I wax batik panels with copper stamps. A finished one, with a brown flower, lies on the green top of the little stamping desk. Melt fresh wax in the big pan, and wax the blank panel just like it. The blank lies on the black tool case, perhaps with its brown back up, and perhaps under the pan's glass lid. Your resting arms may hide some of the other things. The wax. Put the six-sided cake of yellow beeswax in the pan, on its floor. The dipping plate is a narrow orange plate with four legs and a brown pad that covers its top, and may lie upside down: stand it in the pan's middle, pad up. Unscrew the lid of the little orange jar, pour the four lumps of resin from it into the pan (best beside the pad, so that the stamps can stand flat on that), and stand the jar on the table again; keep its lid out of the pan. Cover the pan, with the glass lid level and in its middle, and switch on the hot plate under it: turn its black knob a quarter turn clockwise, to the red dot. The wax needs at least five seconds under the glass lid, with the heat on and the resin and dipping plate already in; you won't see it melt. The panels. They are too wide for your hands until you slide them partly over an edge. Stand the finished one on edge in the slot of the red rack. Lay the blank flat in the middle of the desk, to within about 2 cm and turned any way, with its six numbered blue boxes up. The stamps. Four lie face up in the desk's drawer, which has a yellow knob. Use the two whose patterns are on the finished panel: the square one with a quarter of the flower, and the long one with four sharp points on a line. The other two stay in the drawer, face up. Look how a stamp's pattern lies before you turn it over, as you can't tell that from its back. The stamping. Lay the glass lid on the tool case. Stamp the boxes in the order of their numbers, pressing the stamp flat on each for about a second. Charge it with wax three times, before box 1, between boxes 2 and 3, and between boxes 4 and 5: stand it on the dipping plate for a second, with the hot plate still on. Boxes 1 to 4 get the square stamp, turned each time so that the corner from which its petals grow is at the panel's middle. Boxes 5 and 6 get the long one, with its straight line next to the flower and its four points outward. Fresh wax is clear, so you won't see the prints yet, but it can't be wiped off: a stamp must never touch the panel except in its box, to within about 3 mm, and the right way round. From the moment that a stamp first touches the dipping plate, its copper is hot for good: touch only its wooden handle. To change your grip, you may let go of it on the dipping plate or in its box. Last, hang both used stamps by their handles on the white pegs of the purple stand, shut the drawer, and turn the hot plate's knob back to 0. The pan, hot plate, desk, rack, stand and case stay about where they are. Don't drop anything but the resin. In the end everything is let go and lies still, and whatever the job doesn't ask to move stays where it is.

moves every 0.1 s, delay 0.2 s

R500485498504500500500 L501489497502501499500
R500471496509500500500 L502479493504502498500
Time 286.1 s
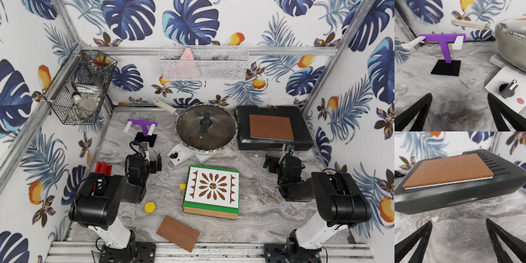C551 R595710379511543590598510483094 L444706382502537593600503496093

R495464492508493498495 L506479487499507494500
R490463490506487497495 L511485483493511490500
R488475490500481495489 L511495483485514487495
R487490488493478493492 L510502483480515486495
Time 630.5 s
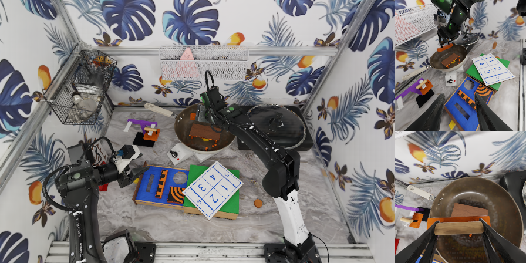C551 R510669410484567572598520503068 L454655342574540554552518416050

R505544506497502487490 L490520493494507514500
R504546500494501489490 L488522494493508515500
R502546498492501490490 L487524494492509516500
R502542497492501491490 L483526497491510519500
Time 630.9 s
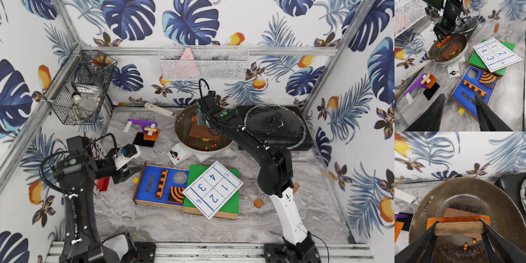C551 R511679414493567574599511500068 L450659344568554550543526413050

R502539497493500491490 L483528496490511521500
R503528496494500493490 L483529495489512521500
R504519496496501494490 L484530493488512521500
R504518496496501494490 L484531493487513521500
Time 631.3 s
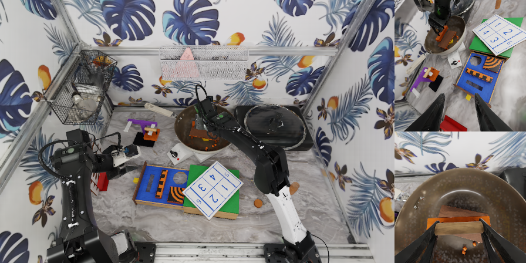C551 R511686414495570572600507500068 L443664348558568544530533410050

R504518496496501494490 L484532493486513521500
R504518495495501494490 L483533493485513521505
R504518495495501494490 L483534493484512521505
R504517496495501495490 L483536492483512520500
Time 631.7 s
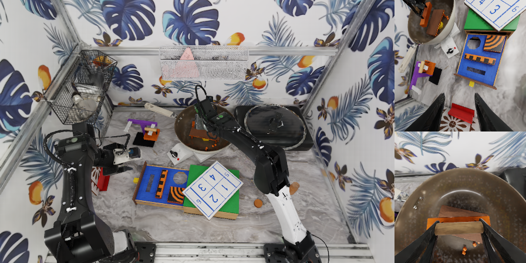C551 R511687414496569572600507500068 L437671350544583535512533406051

R504511496496500496490 L483538493482511520500
R503503498 L484543495481510519500
R502496499 L485546497480508519500
R501494501 L489535494484505513500
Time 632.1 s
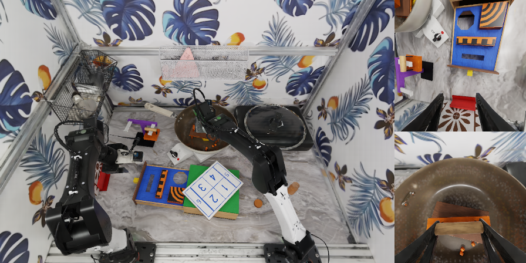C551 R511692413499573569600502499068 L432680353528594521496523403054

R500496501 L494534494488503509500
R500497501 L499532492491502505500
R500498501 L503536491490502502500
L505536490489501500500
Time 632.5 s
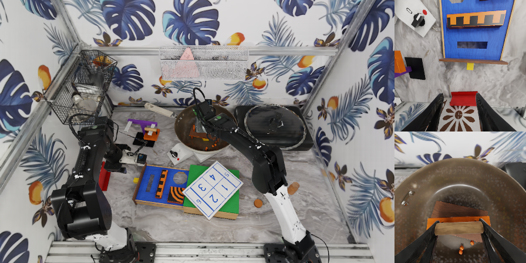C551 R511691413499573569600502499068 L428689356514598514488515402054

L504530490490501500500
L506525484489500499500
L507522479488500498500
L508522475487500497500
